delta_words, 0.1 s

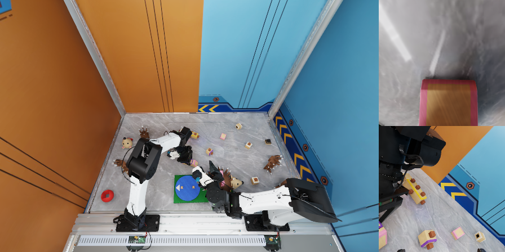R 76 689 332, -19 9 98, 73 -65 21, 56. L -4 862 444, 33 94 -9, 26 0 97, 31. Camera 884, 0 76 65, 100 1 0

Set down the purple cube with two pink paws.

R right 0 close 1 L right 0 open 24
